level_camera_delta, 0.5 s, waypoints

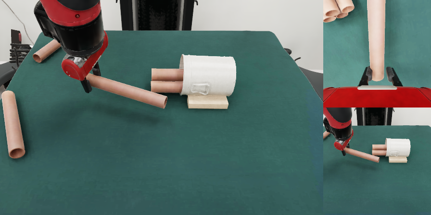R -133 343 450, 3 97 24, -35 23 -91, 26. Camera 404, 2 68 73, 100 -3 0

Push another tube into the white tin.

R515498513508458491488
